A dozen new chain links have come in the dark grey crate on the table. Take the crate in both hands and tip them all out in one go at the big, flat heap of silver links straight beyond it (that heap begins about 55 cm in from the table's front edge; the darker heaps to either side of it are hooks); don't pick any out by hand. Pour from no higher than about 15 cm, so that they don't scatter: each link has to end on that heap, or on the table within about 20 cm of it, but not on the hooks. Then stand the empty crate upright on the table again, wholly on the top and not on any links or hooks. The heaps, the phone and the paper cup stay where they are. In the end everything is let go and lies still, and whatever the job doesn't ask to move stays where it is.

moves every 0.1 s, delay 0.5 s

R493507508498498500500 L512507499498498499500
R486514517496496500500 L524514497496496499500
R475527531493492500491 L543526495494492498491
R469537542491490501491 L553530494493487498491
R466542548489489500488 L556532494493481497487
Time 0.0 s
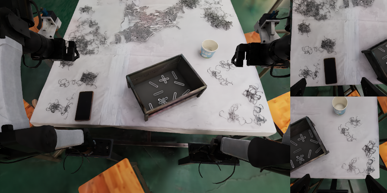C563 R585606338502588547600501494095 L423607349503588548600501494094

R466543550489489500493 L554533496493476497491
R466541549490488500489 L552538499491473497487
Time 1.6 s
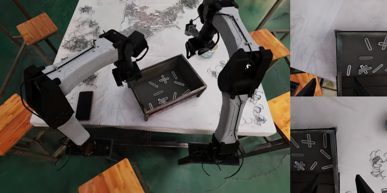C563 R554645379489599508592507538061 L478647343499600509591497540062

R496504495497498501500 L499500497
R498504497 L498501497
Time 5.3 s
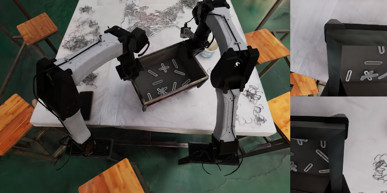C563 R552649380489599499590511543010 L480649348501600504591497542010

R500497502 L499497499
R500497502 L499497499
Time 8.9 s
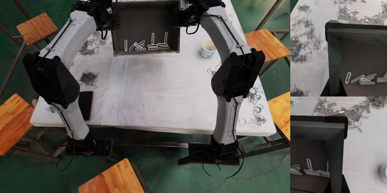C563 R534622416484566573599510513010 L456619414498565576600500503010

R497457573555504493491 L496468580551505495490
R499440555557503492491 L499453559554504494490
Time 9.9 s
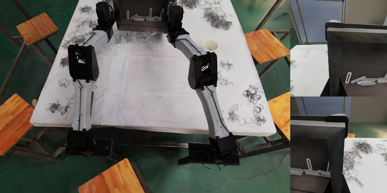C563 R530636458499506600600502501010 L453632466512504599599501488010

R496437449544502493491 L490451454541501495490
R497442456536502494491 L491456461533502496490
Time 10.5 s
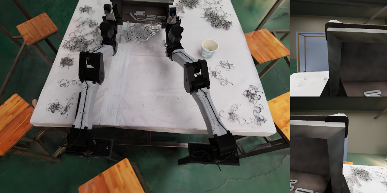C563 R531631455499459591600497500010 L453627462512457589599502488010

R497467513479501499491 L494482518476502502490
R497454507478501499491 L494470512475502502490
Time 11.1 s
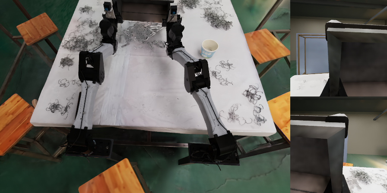C563 R531632458499470595600499500010 L454627465512468594599503488010

R497471435472501499491 L495490439469502501490
R500463427474501499491 L496481430471502500490
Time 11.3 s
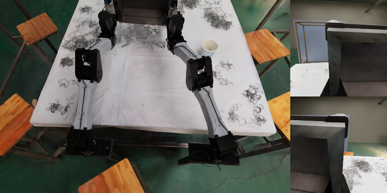C563 R531629459499487599600500501010 L454624467512485598599502488010

R504462423476500499491 L498478425473501500490
R507466422476500499491 L502482423473500500490
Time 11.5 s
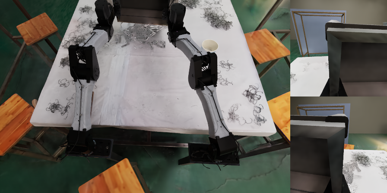C563 R531625457499498600600502501010 L453620465512496599599502489010

R510482424474499499491 L506497423471500500490
R511499426471498500491 L508513423468500501490
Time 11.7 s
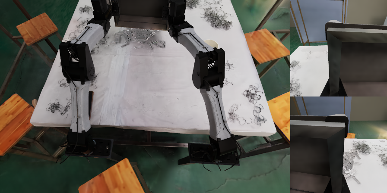C563 R530625449498519598600504501010 L452621457511517598599502489010

R511517427468498500491 L508529424465499501490
R511525428467498501491 L508536424464499501490
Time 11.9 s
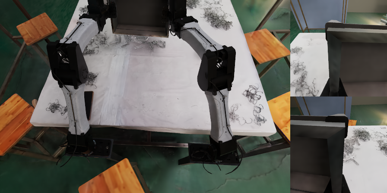C563 R528622433497541591600506501011 L451618442510539592599501489010

R510530431468498501491 L507538425465499501490
R510531433470498502491 L507537426466499502490
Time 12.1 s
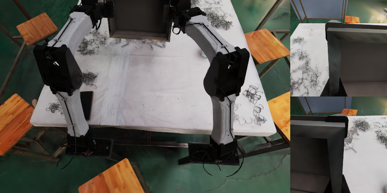C563 R529617424496550586600506501011 L451614432509549587599500489010

R509537436471498502491 L507543429467498502490
R509545438470497502491 L506551430466498501490
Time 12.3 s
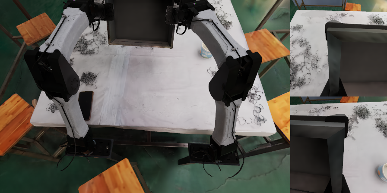C563 R531617411495564576600507500011 L453615419508563577599499490010

R507556444470497501491 L504561435466497501490
R505562449470497502491 L503567439466497501490
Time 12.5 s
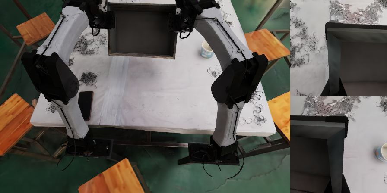C563 R532624396494582558600508499011 L455623403507580559600498491010

R504562458474497502491 L501565448470497501490
R504559464477498502491 L501561456474498500490
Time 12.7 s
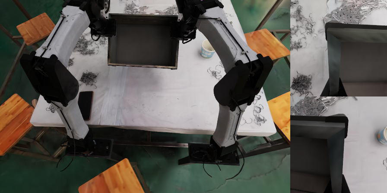C563 R534629384493590543600510497011 L456628392506589545600498491010

R503552475483498501491 L501554469480498500490
R503549483487498501491 L501550478484498500490
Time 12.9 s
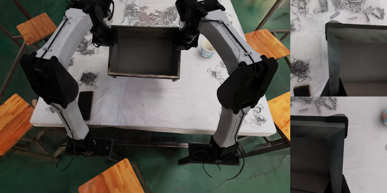C563 R535636374492596527599510496011 L457636381504596529600498492010

R503543494492498500491 L501544489489498499490
R503541500495498500491 L501542494491498499490
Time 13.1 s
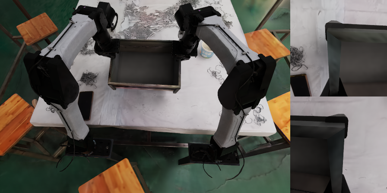C563 R535643367491598515599510495011 L457644374504598517600498493010

R503536502496498500491 L500537497493498499490
R503533503497498500491 L500533497493498499490
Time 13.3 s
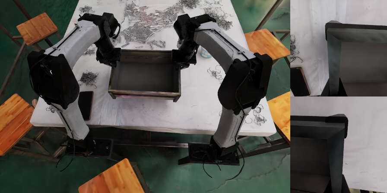C563 R535651361490599504599510495011 L457651367503600506600498494010

R503527503497498500491 L500527496493498499490
R503523502497498500491 L499523495493498499490
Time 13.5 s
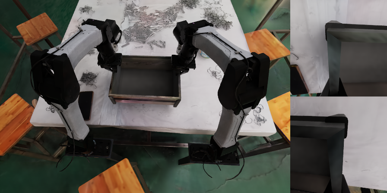C563 R535655358490599498599510494011 L457656364502600500600498494010

R503521502497498500491 L499521494493498500490
R503521501496498500491 L499521493493498500490
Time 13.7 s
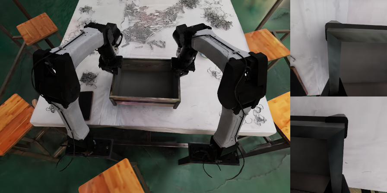C563 R535658357490599497599510494011 L458659364503600499600497494010

R503521500496498500491 L499520493493498500490
R503521500496498500491 L499520493492498500490
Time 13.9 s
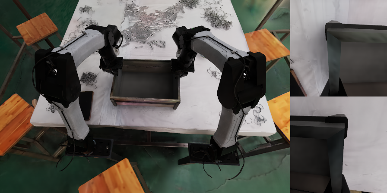C563 R535660358490599497599510494011 L458661364503600499600497494010

R502518499496498500491 L499518493493498500490
R502513500498498500491 L498515493494498500490
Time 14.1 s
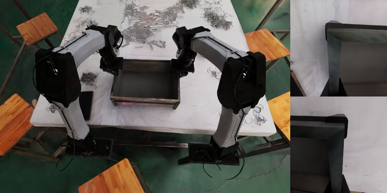C563 R535661358490599498599510494011 L458662365503600500600497493010

R502508501 L499513493494498499490
R502508500 L499513493494499499490
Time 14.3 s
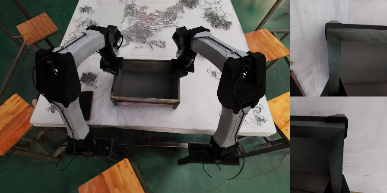C563 R535661358490599498599510494011 L458662365503600500600497494010

R502508500 L500513493494499499490
R501504500499498499531 L501506496494499499530
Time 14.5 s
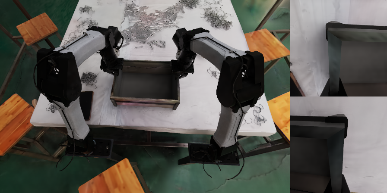C563 R535663358489599496599511493011 L458663365502600499600498494011

R501500500499498499531 L501500499494499499530
R502489498500497498535 L500490500497499499535
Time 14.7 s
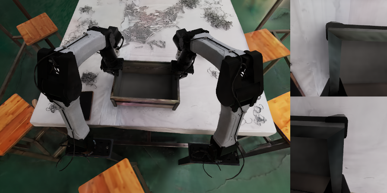C563 R535664358488599495599512493011 L458663365502600499600498494011

R501475492501494498513 L501472507504499498514
R503454488504493498521 L499451507511499497522
R506437484507493499515 L496436504514499497516
R512423477509493499523 L490425498518499497525
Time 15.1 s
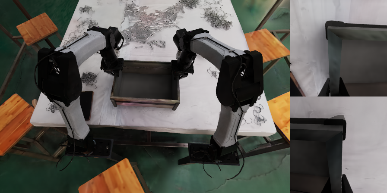C563 R536665359488599496599512491028 L457665363502600495600498494026

R517418471511493498516 L486421495520499497517
R523426462510493497523 L478428487519498497524
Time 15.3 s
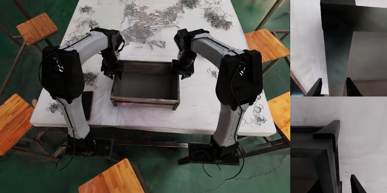C563 R537665361488599497599511488048 L457666361500599489600499494046

R526436455509493496515 L473435483518499498516
R525452455506492496508 L473449484516499499509
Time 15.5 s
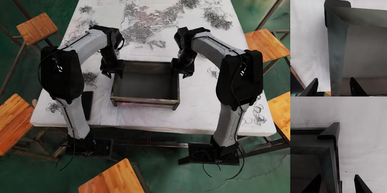C563 R537661361489599500599511488065 L457660360501600491600499494063

R522467456503491496500 L476462484514501500500
R513483465499490495500 L485478492510501501500
